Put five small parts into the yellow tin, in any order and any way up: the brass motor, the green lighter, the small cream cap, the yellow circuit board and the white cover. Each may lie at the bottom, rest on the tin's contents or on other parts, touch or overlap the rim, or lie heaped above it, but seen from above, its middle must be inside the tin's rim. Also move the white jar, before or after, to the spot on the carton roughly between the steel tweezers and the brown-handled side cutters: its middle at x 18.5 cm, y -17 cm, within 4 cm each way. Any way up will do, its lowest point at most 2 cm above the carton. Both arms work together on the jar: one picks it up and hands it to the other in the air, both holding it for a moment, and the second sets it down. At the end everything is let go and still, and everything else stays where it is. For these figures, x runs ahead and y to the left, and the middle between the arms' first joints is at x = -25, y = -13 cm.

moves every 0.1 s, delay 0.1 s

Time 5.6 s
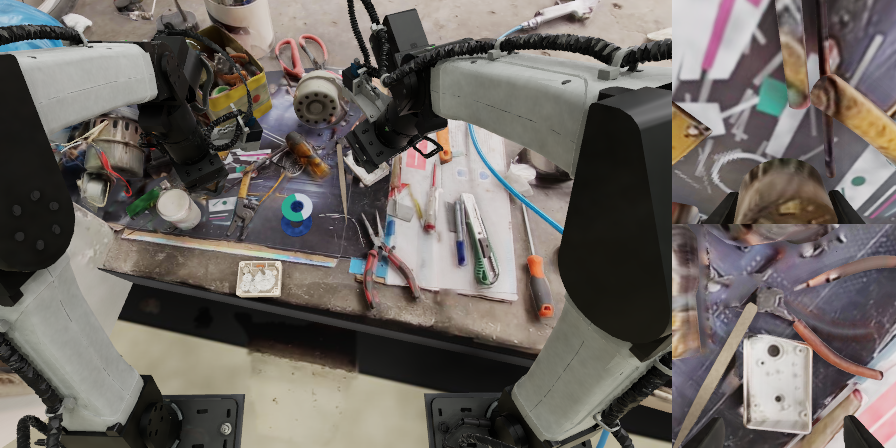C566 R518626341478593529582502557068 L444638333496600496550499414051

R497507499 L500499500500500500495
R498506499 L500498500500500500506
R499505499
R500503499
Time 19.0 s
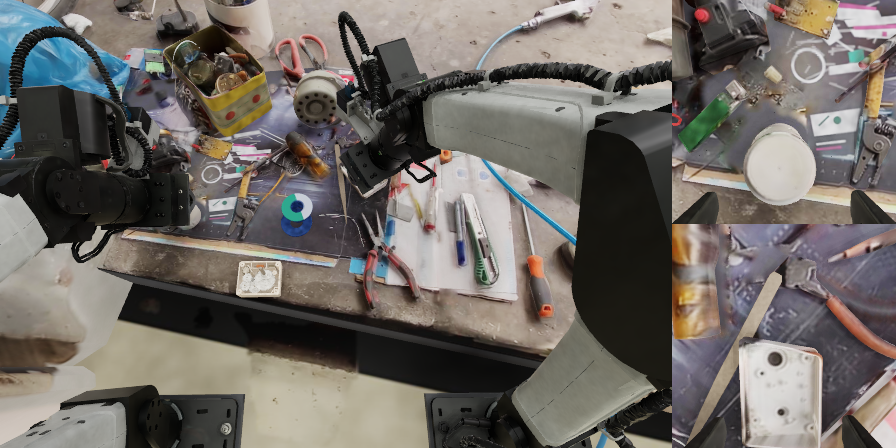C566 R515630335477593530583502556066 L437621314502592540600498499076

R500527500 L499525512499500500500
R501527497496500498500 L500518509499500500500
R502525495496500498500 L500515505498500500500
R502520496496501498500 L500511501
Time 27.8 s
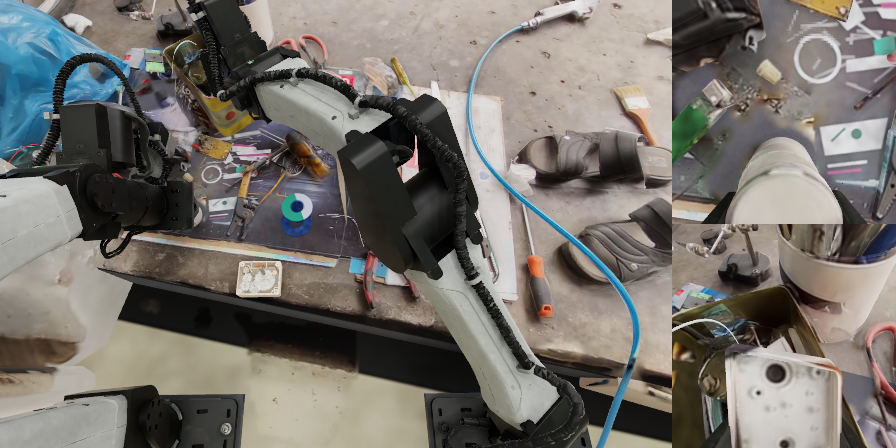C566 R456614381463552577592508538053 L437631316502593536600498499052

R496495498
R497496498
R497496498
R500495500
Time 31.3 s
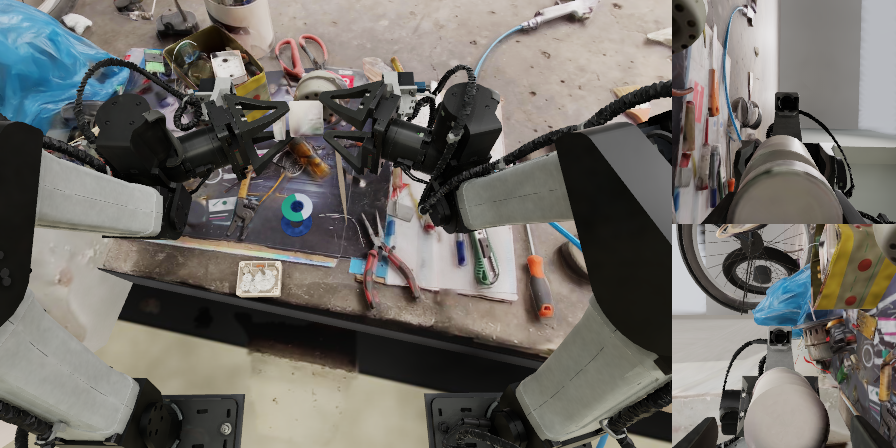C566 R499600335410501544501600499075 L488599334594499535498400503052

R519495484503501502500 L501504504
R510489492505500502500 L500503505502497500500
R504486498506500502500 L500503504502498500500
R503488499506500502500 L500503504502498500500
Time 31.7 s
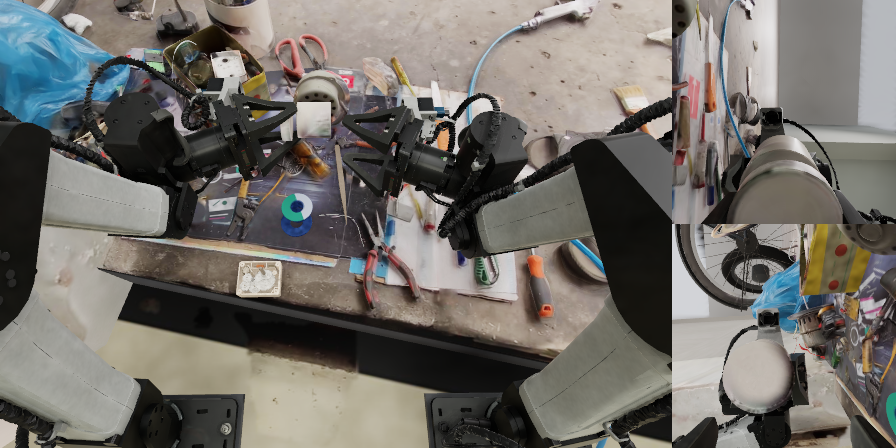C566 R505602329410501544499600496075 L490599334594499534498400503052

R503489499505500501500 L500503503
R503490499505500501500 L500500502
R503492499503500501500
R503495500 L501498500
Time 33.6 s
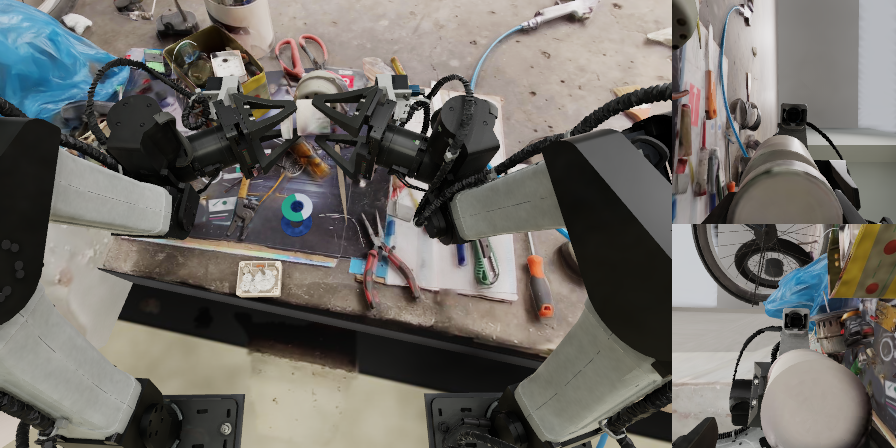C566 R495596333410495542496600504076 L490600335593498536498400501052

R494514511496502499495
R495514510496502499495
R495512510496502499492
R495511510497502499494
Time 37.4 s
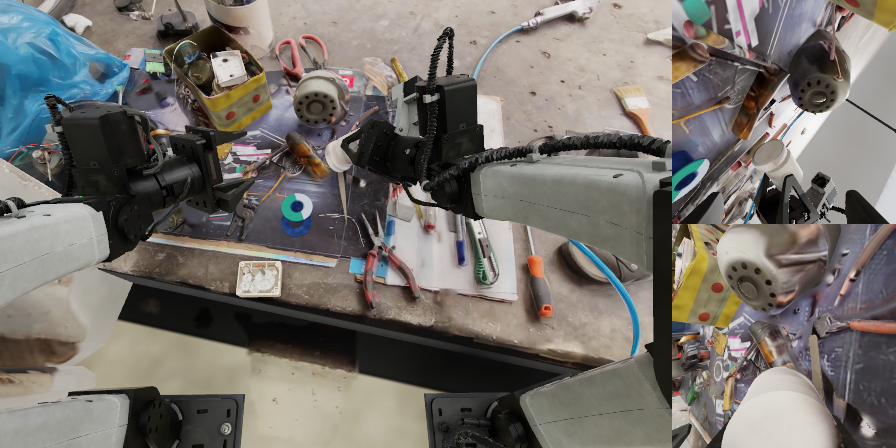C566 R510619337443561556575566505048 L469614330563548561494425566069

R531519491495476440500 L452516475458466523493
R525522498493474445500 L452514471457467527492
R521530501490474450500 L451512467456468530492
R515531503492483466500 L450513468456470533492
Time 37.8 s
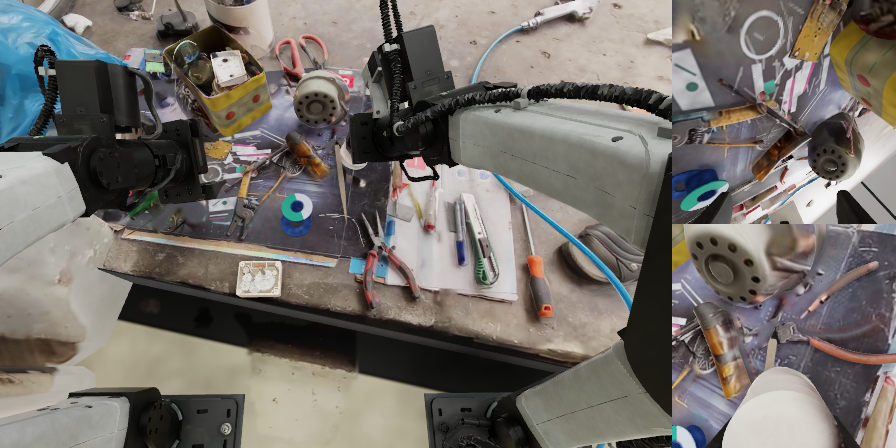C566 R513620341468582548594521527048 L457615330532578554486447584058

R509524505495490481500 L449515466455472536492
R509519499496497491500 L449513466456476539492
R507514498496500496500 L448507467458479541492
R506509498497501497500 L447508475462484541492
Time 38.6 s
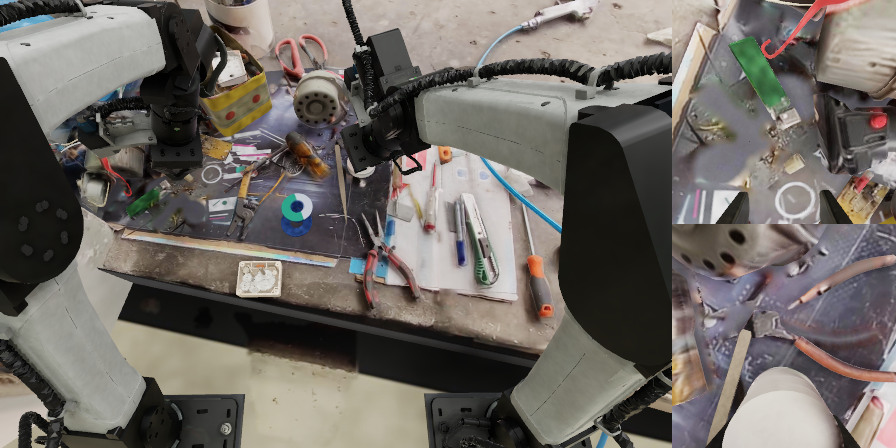C566 R514628342480589540592504539048 L436626333464593500476491597041

R505505499498502498500 L469513482490495509500
R505504499498502498500 L475506483492496506500
R504504499498502499500 L482505484492497505500
R504503499 L486504484492499505500
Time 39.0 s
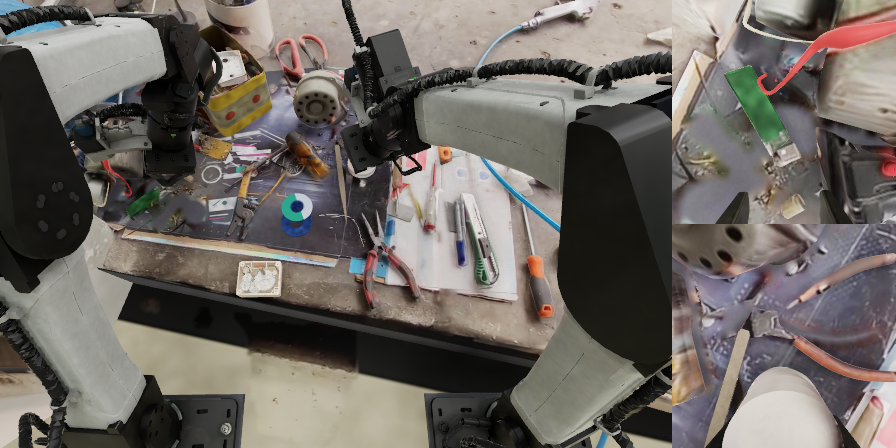C566 R514628343480589540592503539048 L431630333460592495473493596041

R503503498 L487504484492499505500
R503503497 L487503484493499505500
R502503497 L487503483492498505500
R502503497 L489502485493498504500
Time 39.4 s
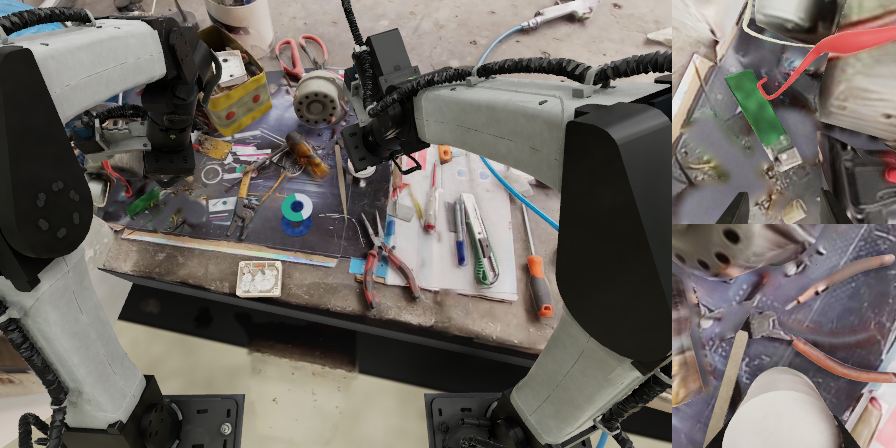C566 R514628343480589540592503538048 L430630332459591494473494596041

R502503497 L492500488494499503500
R502503497 L496499490495499502500
R502503497 L499499492497499501500
R501503497 L500499494
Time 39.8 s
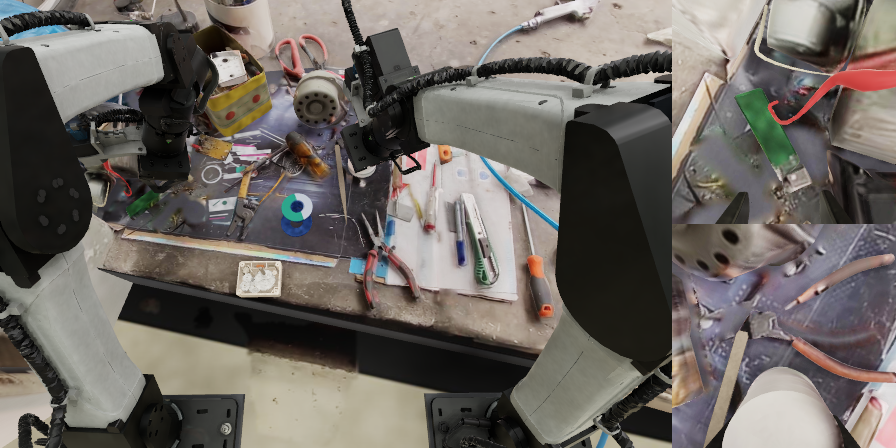C566 R514628343481589540592503538048 L427631330456589491473497596041

R501503497 L500500497
R501503497
R502503498
R501502498
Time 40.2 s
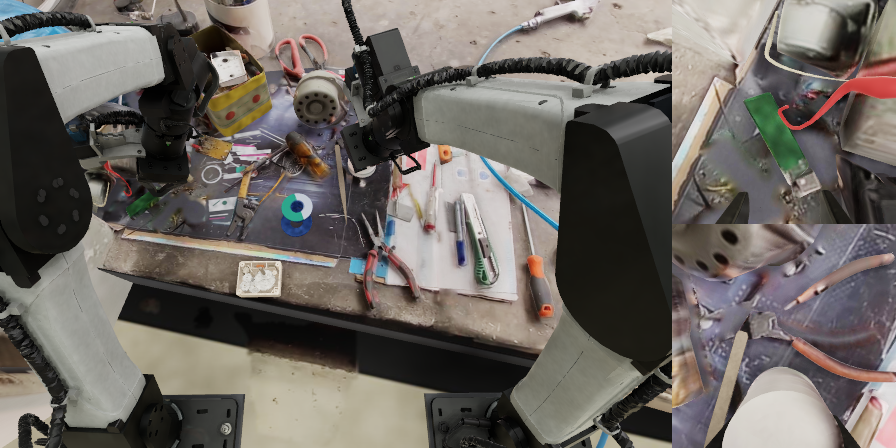C566 R514628343481589540593503538048 L427631328456589489473499596041

R501502498
R501502498
R501502499
R501502499
R501502499
R501502499
R501502499
R500502499
R500502499
R501502499499500499524 L498505505502501500500
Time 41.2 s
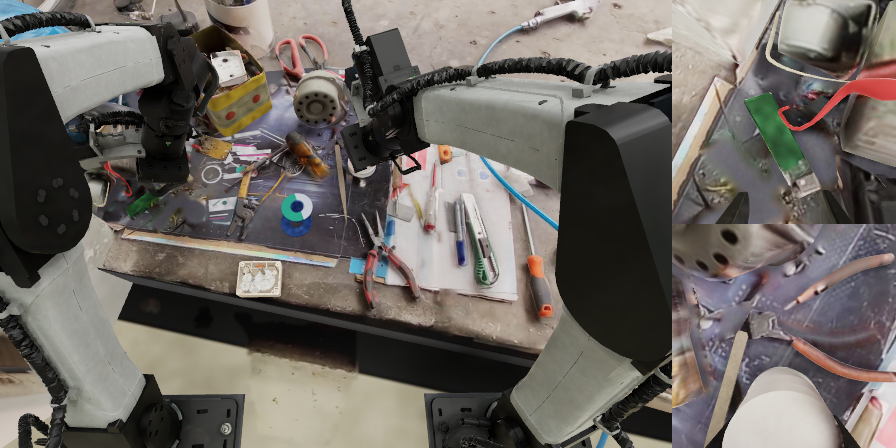C566 R514628343481589540593503538048 L427631328456589489472499596041

R501502499499500499524 L495511508504501500500
R499498500500500500515 L492517507504501500500
R495487505504499503500 L490521506503501500500
R496477501505499504500 L491520505
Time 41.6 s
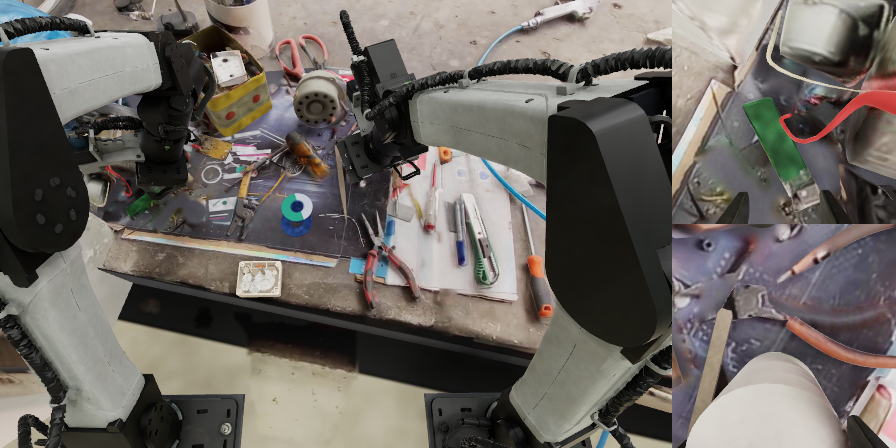C566 R516632340485592535593501537071 L425633328456589489471498596041

R498470494506498505500 L493519505501503500500
R499455488512496510500 L495517503
R499441484519493514500 L497514502499503500500
R501421489530489520500 L498510503
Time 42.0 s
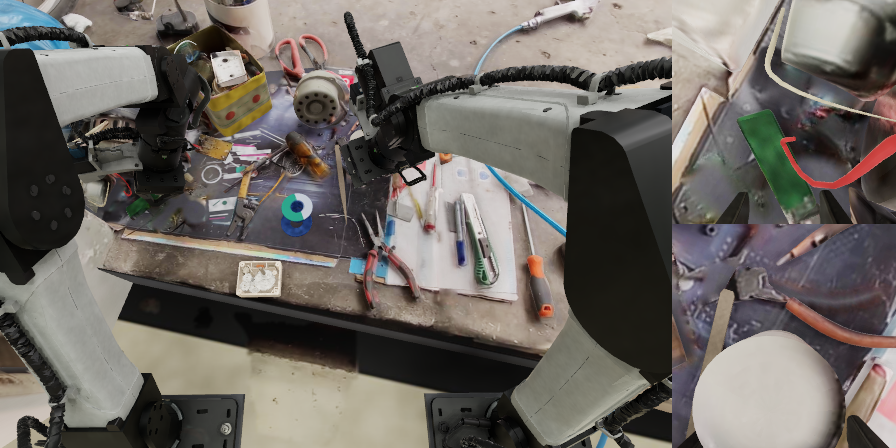C566 R519628334483591537593502537071 L423638327457589488471498596041

R503407498540486524500 L498508505
R514410496540486520500 L499508505
R520418491537487515500 L499508505
R522432490528491510500 L499507505500502500495
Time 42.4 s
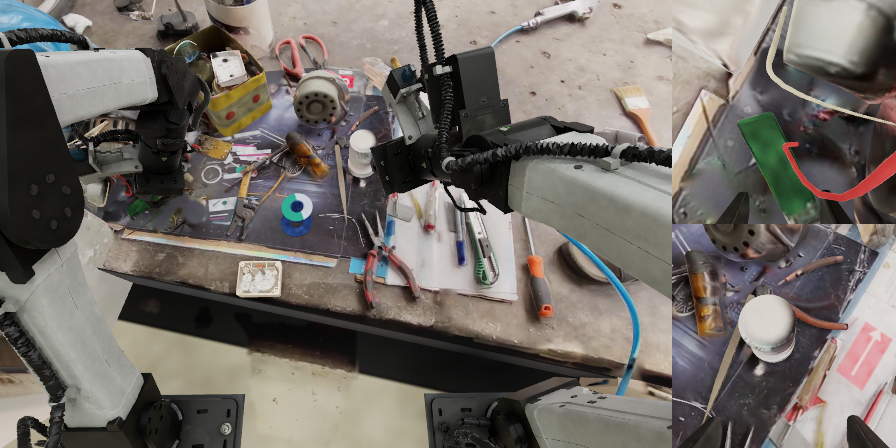C566 R526611329469576557590505542071 L423638327457589488471498596041

R522444491519495506500 L499506505501502500495
R510459496513495504500 L499505504501502501492
R500474496509494503500 L499503503501501501492
R493481498507493503500 L500502502500501500492
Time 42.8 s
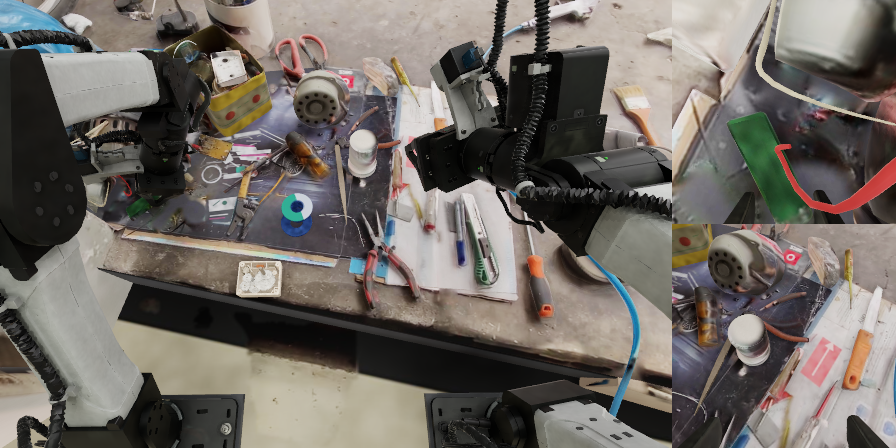C566 R535600326467566567591502542071 L422639327456589489472498596032

R492481499507494503500 L501502500500500500492
R493481500507495503500 L501502500500500500492
R493480500508495503500 L501502500500500500492
R494481501507496503500 L501501499499500500492
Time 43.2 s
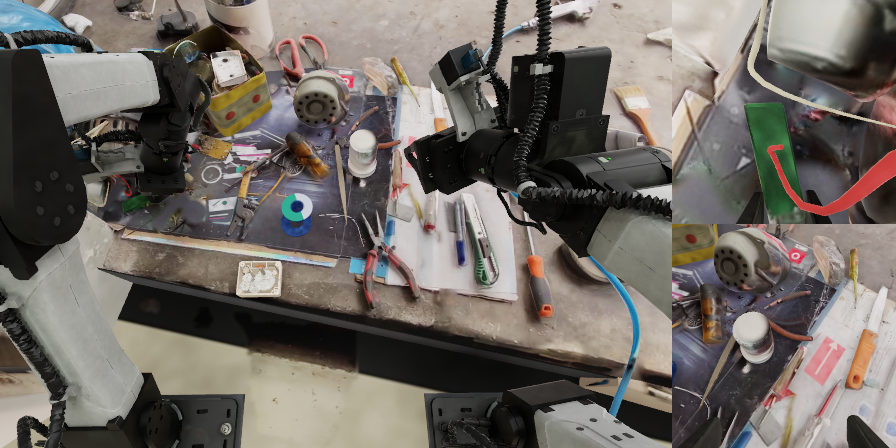C566 R534599325465566567590503544071 L422639328456589490472497596023

R496485502506497502500 L501501499499500500495
R498491503504498501500 L501501499499500500495
R499494504503499501500 L501501499499500500506
R500495504
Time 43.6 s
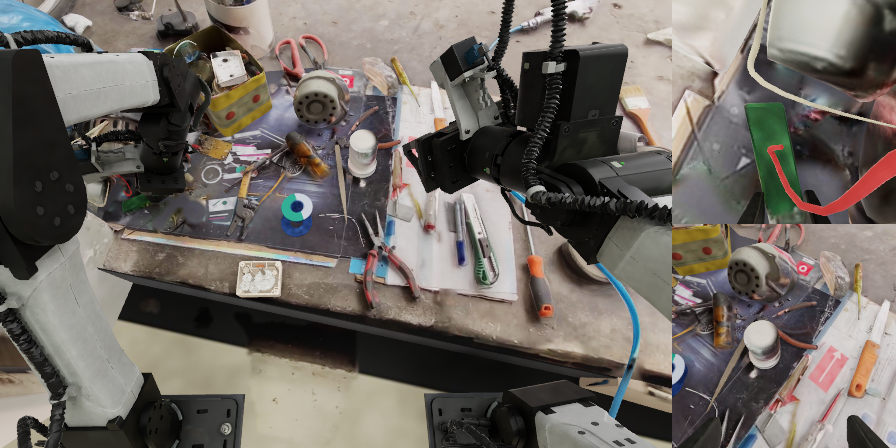C566 R533596325461562568588503548071 L422639328456589490472497596023

R500496503
R500497502
hold
hold
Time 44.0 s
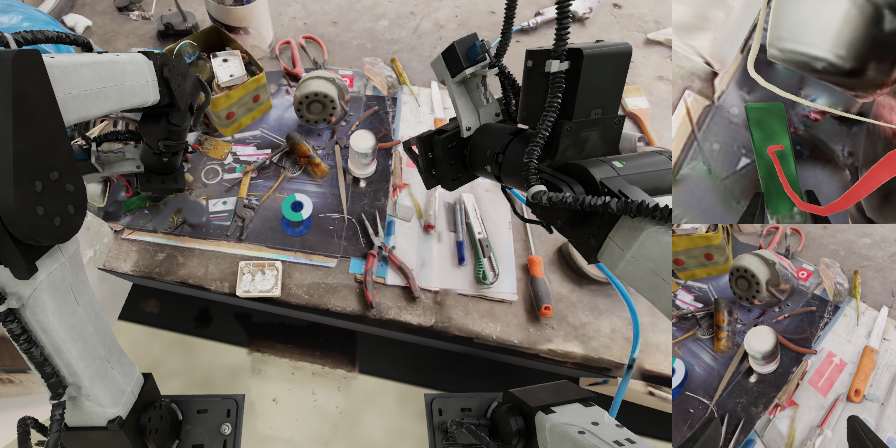C566 R533595325461561569588502548071 L422639328456589490472497596023

hold
L506492487497498500500
L512482476495497500500
L525469469494499499500
L538455465493501498500
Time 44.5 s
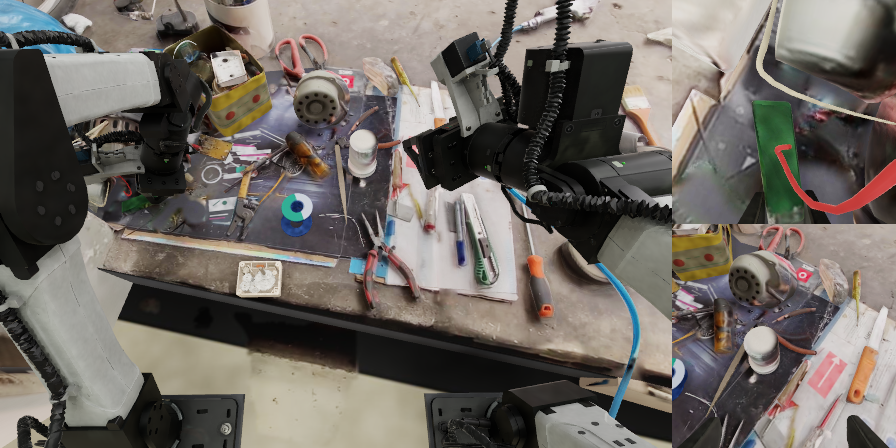C566 R533595326461561569588502548071 L423639326455589487471499596022

L548439488498512494506
L550426511504521490500
L546421540511530487500
L542421555513538485500
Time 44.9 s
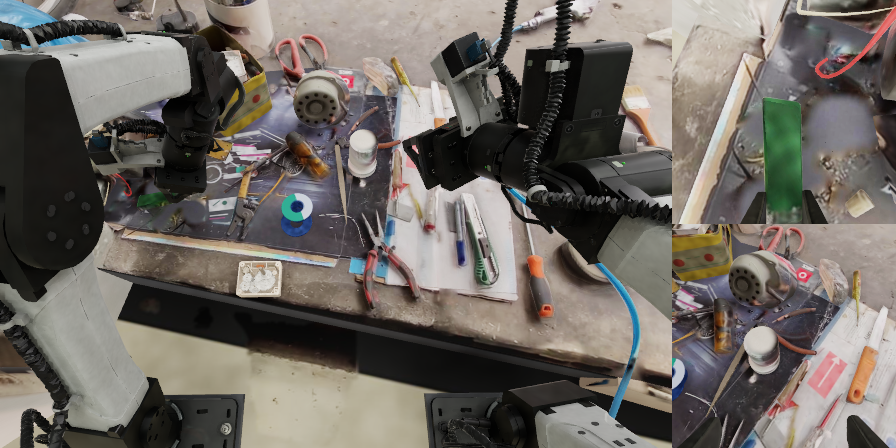C566 R533595326461561569588502548071 L437629325457590489485505599020

L536426563514544487500
L533430567515547489500
L528438572516546492500
L526445580518544494500
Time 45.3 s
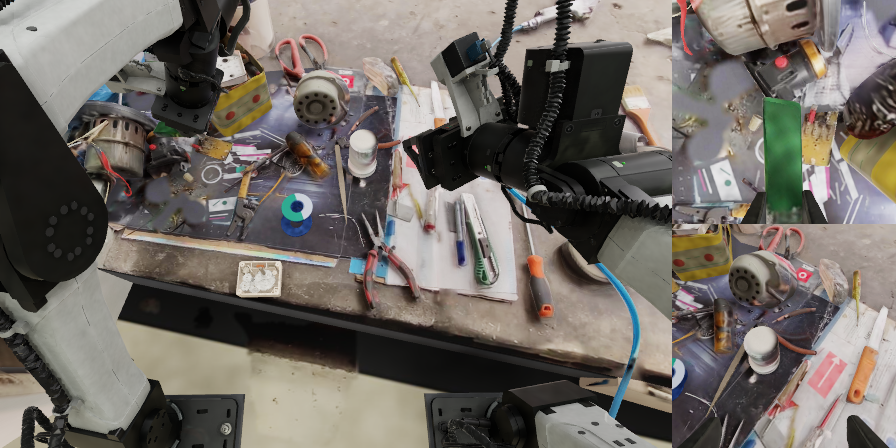C566 R533595326461561569588502548071 L446610344468594515523492597020

L519465581518536496500
L513482577517528497500
L503500561515516497500
L498507550514508497500
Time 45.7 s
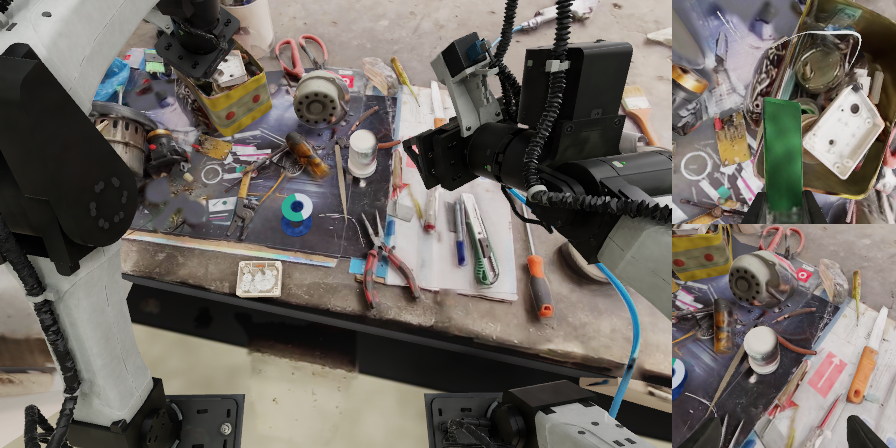C566 R533595326461561569588502548071 L452606365480592533552482583020

L498507534513504497500
L500506524511502497500
L501505514508502497500
L501502510506502497500
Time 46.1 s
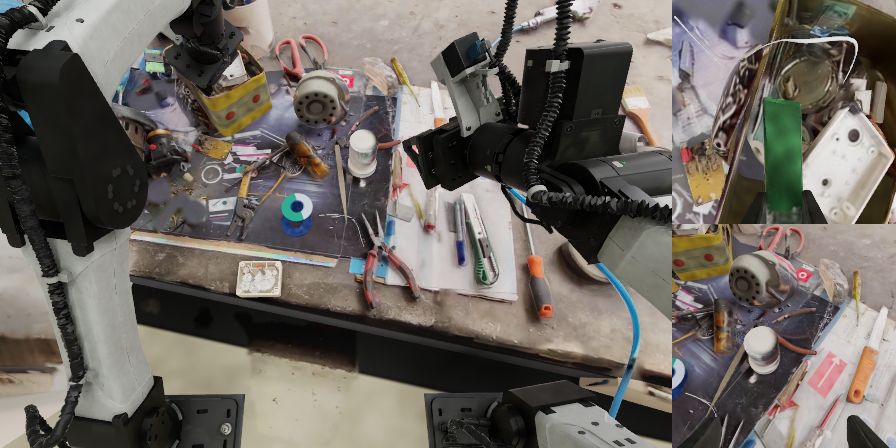C566 R533595326461561569588502548071 L450615371480592535555481581020

L501495510507502497500
L501490511508501497500
L502486513509501496500
L503486511508501496500
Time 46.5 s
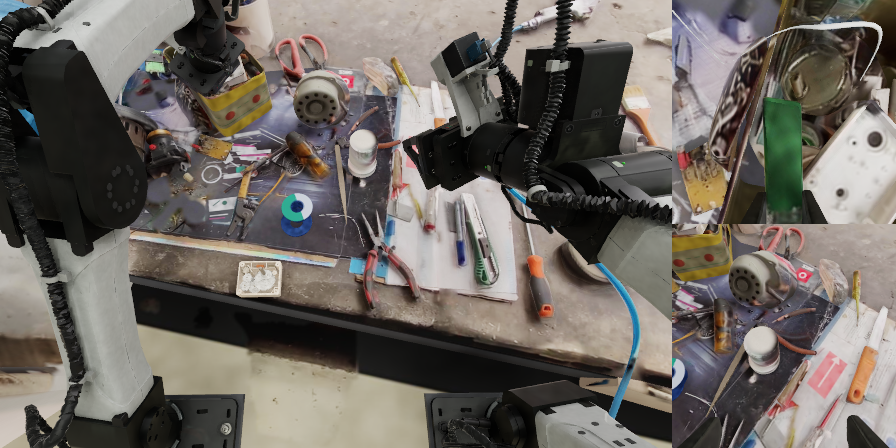C566 R533595326461561569588502548071 L449618370480592534555482581020

L503485511508501496500
L503486511508501496500
L503486511507501497500
L503486510507501497500
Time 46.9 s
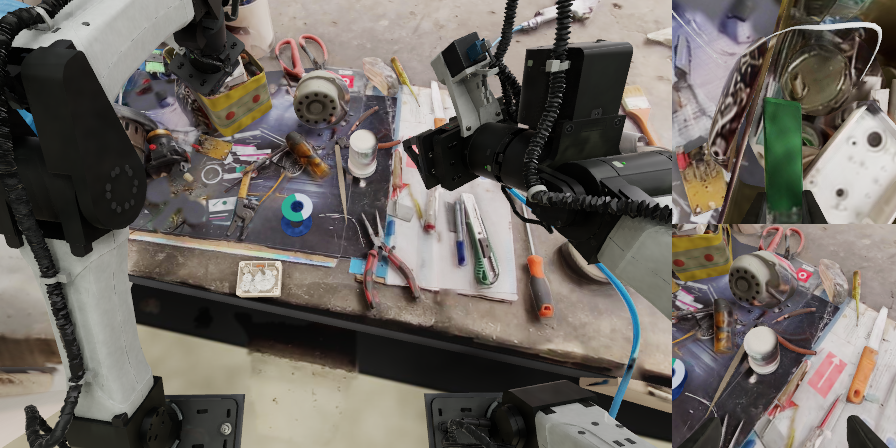C566 R533595326461561569588502548071 L449618371481592535555481581020

L503486509506501497500
L502488505504501499500
L501488502
L500489500
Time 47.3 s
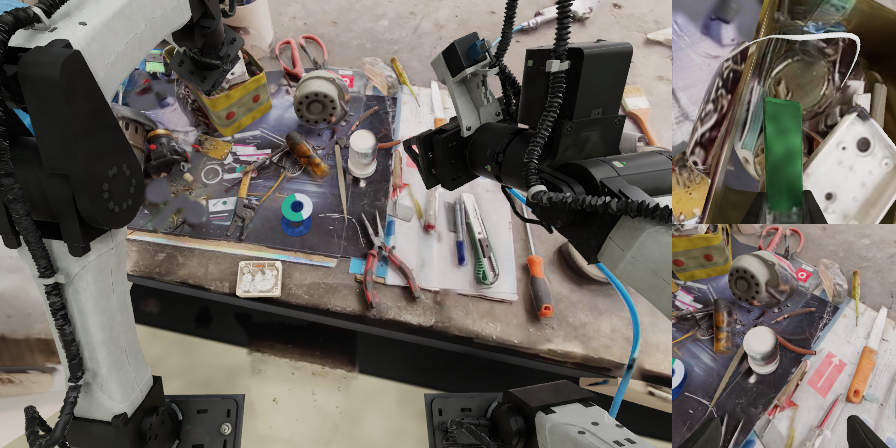C566 R533595326461561569588502548071 L450618373484591538555476580020

L500489499
L500490499
L500492499
L499495499
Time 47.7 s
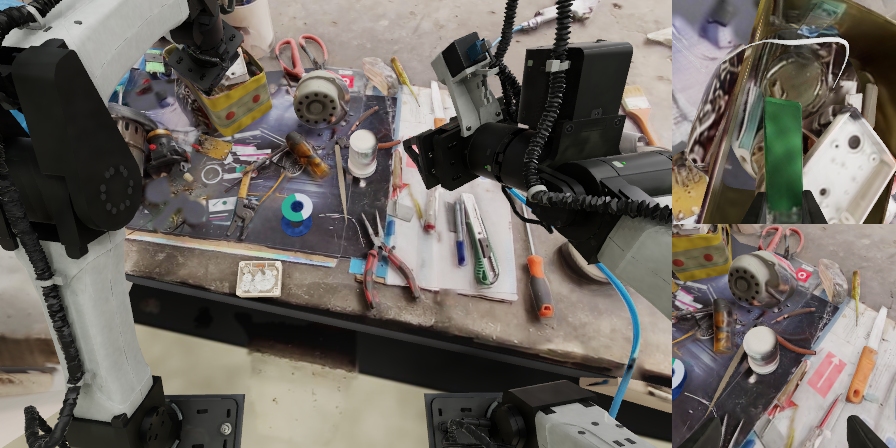C566 R533595326461561569588502548071 L450616374484590540556474579020

L499498499
hold
hold
L499500499499500501514
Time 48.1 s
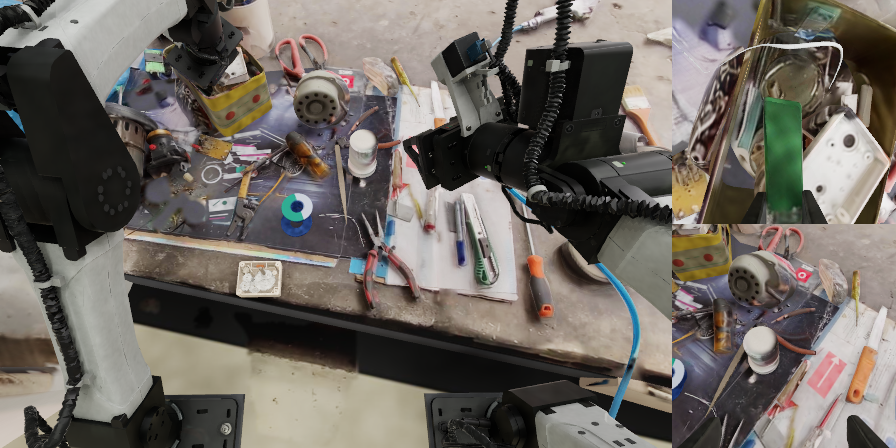C566 R533595326461561569588502548071 L450615374484590540556474579020

L499500499499500501513
L499499499499499501509
L499499499
L497489492496499501500
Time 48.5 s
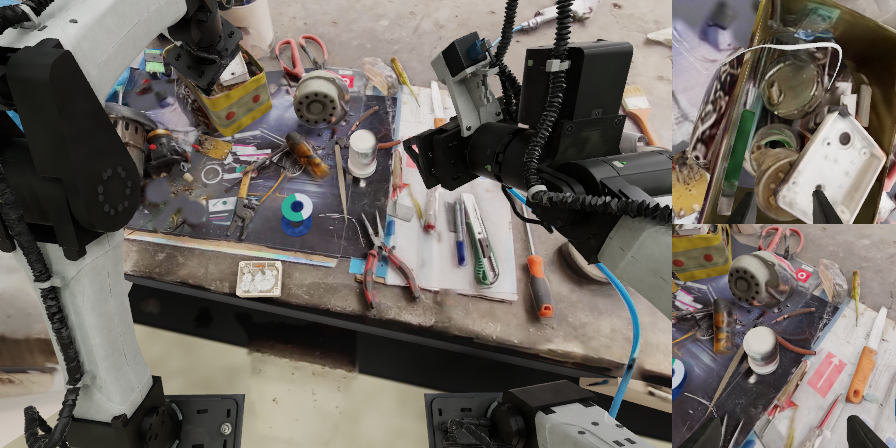C566 R533595326461561569588502548071 L450614374484590541556474579033

L496480483493500502500
L492466481496500502500
L489458479499500503500
L479465467500499508500
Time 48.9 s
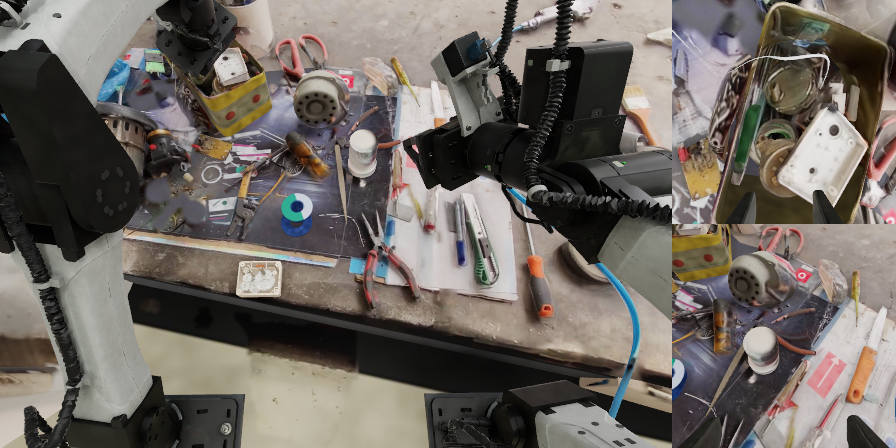C566 R533595326461561569588502548071 L450607371484591539556476579033

L469472458501499514500
L467503451498499518505
L470529456497499520505
L479556465498500514505
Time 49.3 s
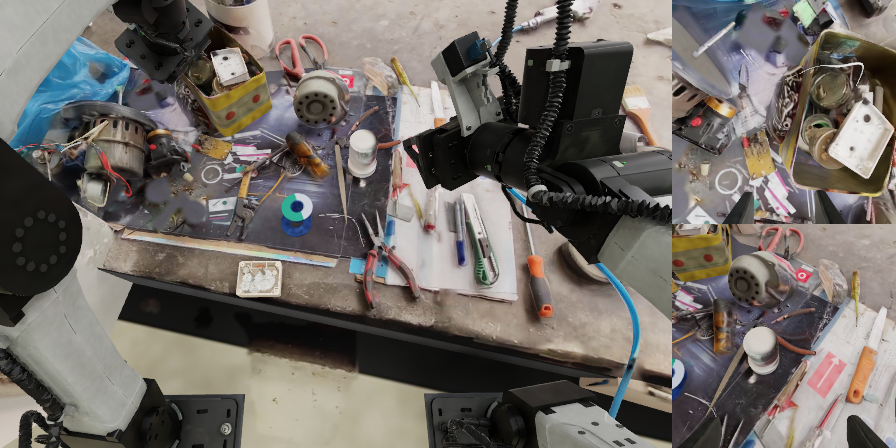C566 R533595326461561569588502548071 L441600353471589537559486580037

L486569471500500507500
L490564476502500503500
L493552483503500501500
L495538488503500501500
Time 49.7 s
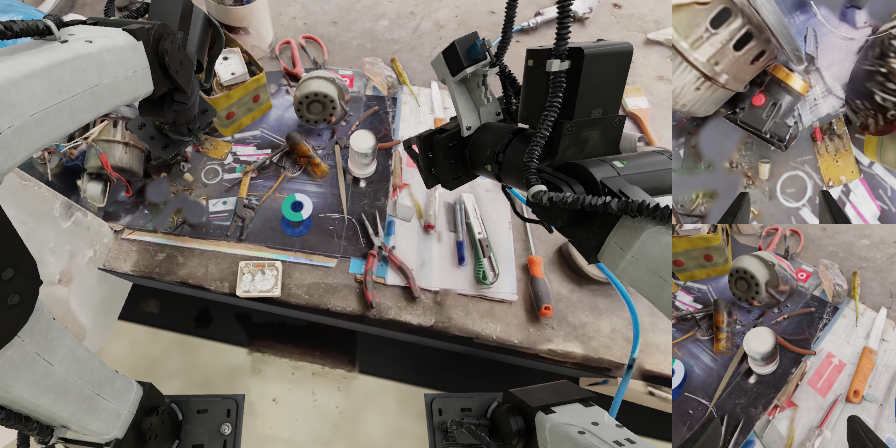C566 R533595326461561569588502548071 L437623339466590528560498580039

L495532488500499501500
L495521493
L496512497
L496508500
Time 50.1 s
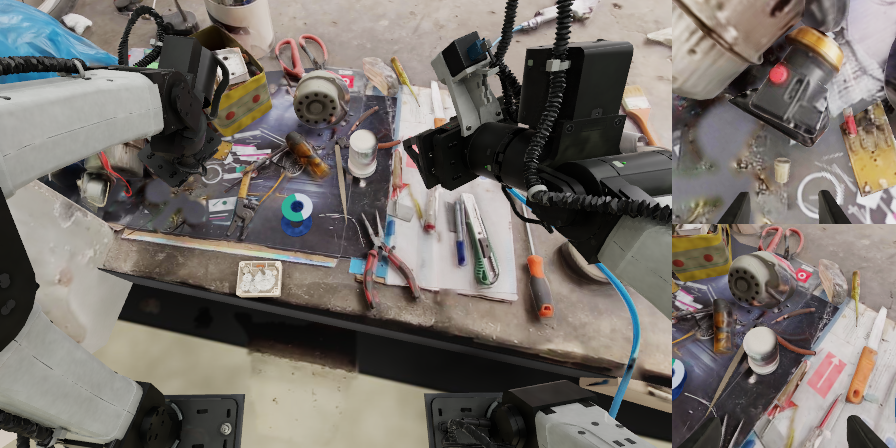C566 R533595326461561569588502548071 L437629336466590527561499580039

L496508498
L496509497
L496509496
L496507497
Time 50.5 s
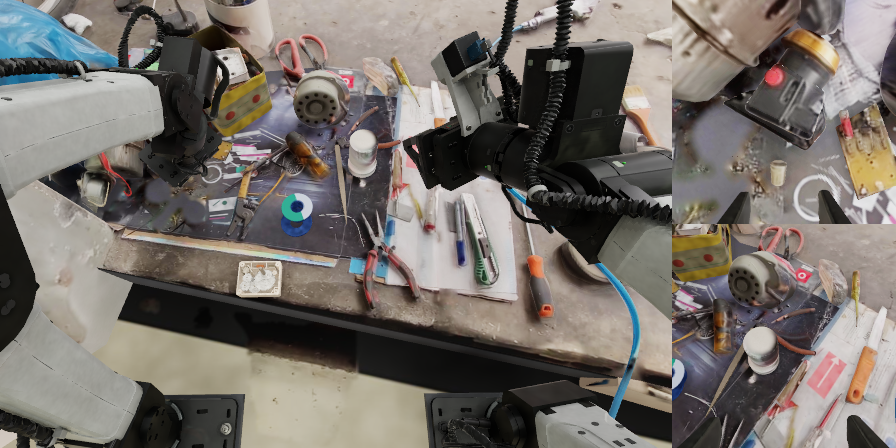C566 R533595326461561569588502548071 L437629336466590528560498580039

L497504499
L498502500
L499502500
L500503499
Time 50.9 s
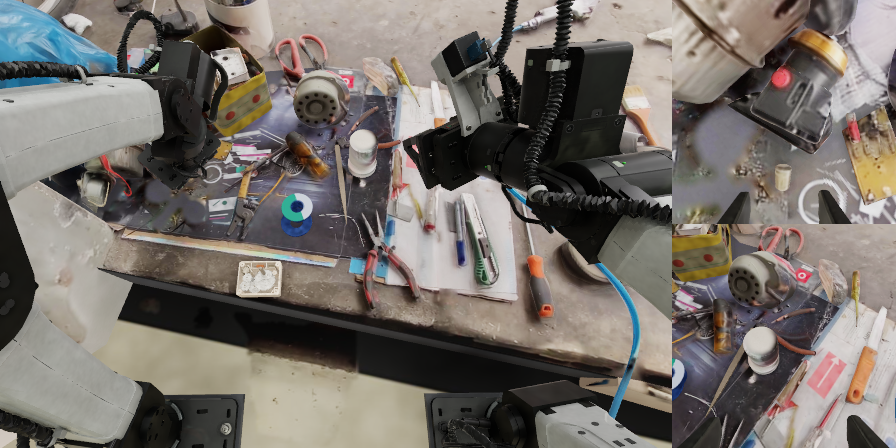C566 R533595326461561569588502548071 L436630336465589529560498580039

L500503499
L500503499
L500503499
L500503499
L500503499
L500502499
L500502499
L501507501501500500500
L502512504502500500500
L503518503
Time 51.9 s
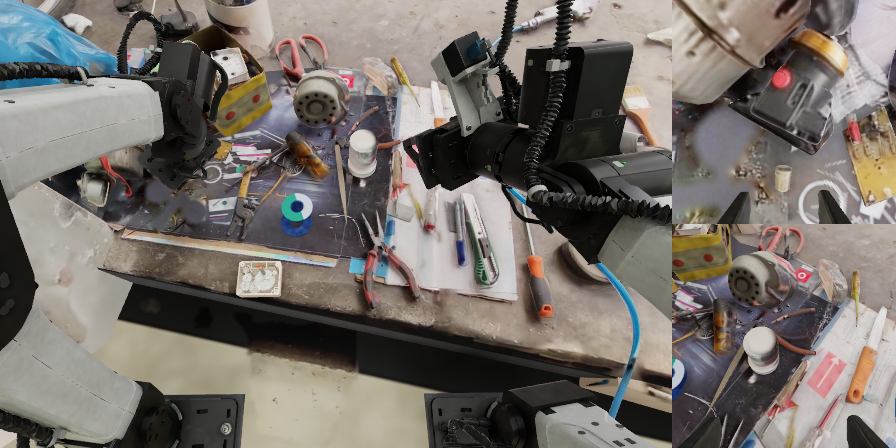C566 R533595326461561569588502548071 L436631336465589529560497580039

L503521504
L503519502501501500500
L503517502500501500500
L503512501
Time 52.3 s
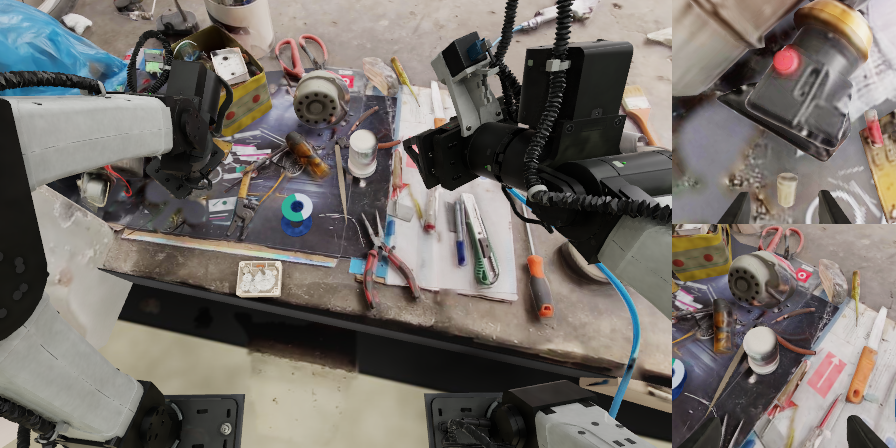C566 R533595326461561569588502548071 L436637335465589528560498580039

L503509500499501500500
L503506499
L503505500
L503504501
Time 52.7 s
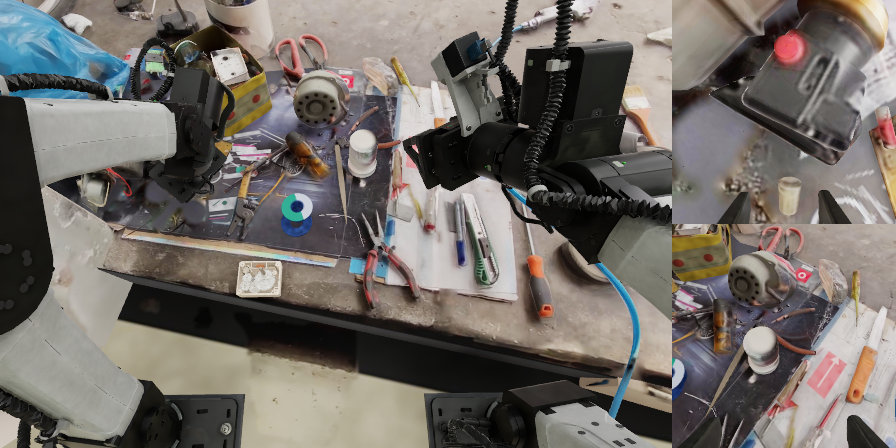C566 R533595326461561569588502548071 L436639335465589528560498580039

L503504501
L503503500500500500495
L503503500500500500495
L502502500500500500492
L501502500500500500492
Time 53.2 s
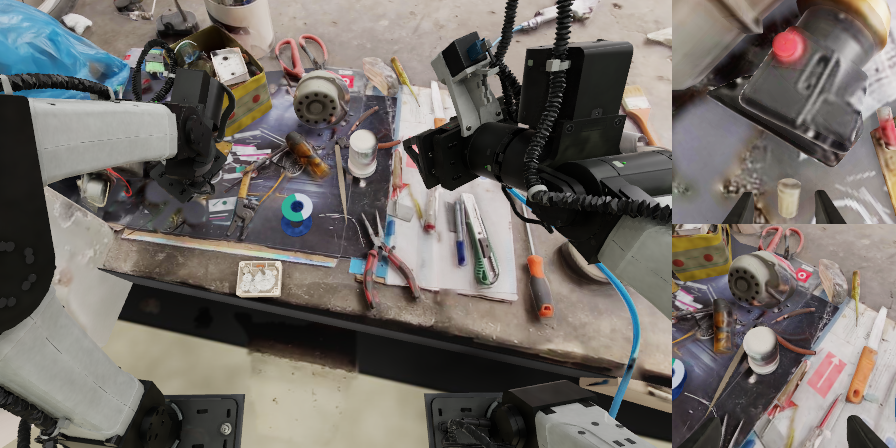C566 R533595326461561569588502548071 L436640335465589528560499580034

L501501500500500500492
L501500500500500500492
L501500500500500500492
L501500500500500500492
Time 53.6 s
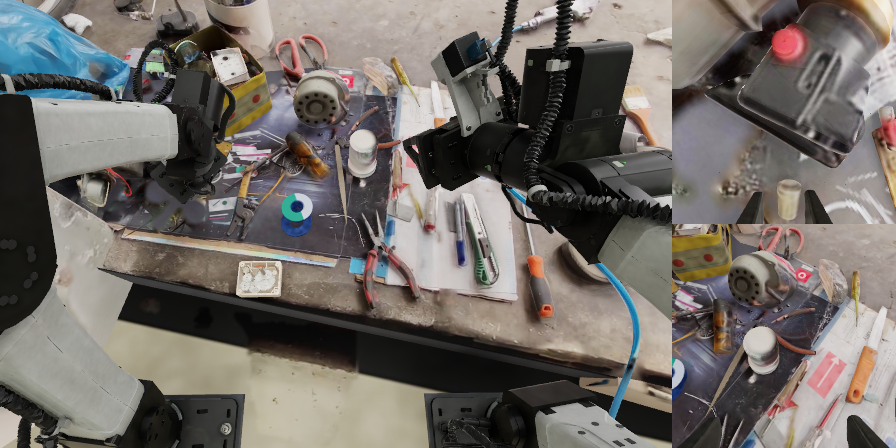C566 R533595326461561569588502548071 L436640335465589528560499580022

L501500500500500500492
L501500500500500500492
L501500500500500500493
L501500500500500500495
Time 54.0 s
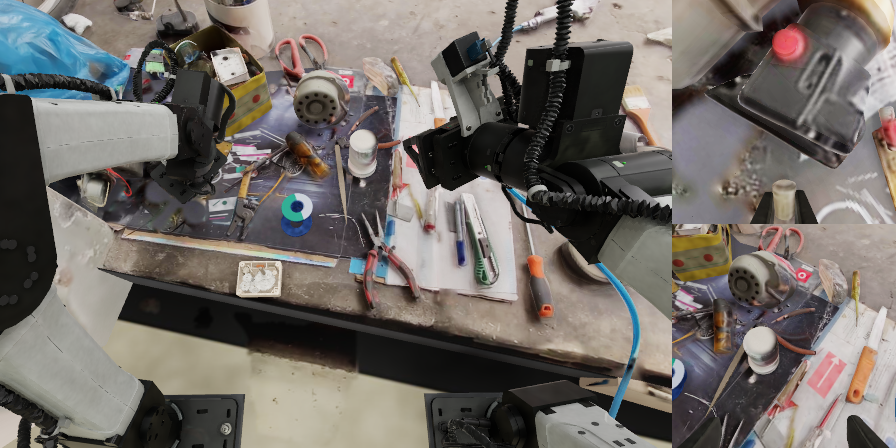C566 R533595326461561569588502548071 L436640335465589528560499580012

L501500500500500500495
L501500500500500500495
L501490491495501500495
L502480482490502501506
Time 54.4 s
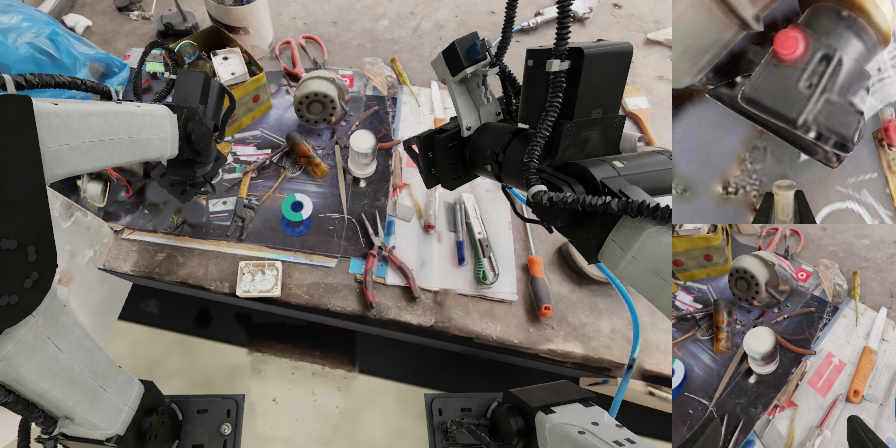C566 R533595326461561569588502548071 L436640335464589528559499580011

L509456487489509500500
L515434495490515500500
L521414518497522498500
L524406532500527496500
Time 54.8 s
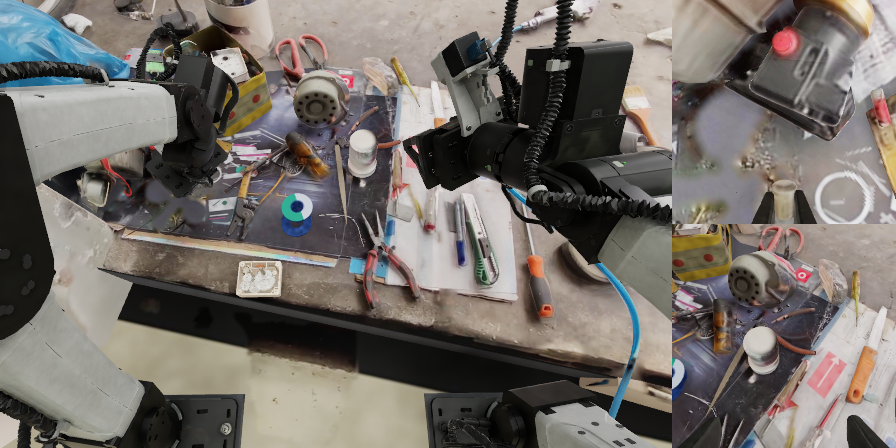C566 R533595326461561569588502548071 L438631334464591523565506576011

L525418546501529497500
L525432554502530498500
L526463563501528499500
L528491570499526500500
